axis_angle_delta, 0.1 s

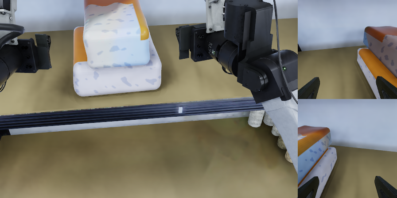R 282 -184 561, 98 18 -12, 18 -98 1, 91. L 283 182 559, 98 -18 -13, -18 -98 0, 91. Camera -351 -3 868, 79 -9 -61, -12 -99 -1

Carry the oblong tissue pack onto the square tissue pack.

right position: -0.4 -1.4 -0.3; rotation: 0.24 0.02 -0.97 3.7; gripper: 9.2
left position: -0.5 1.5 -0.1; rotation: -0.04 -0.04 1.00 3.0; gripper: 9.2
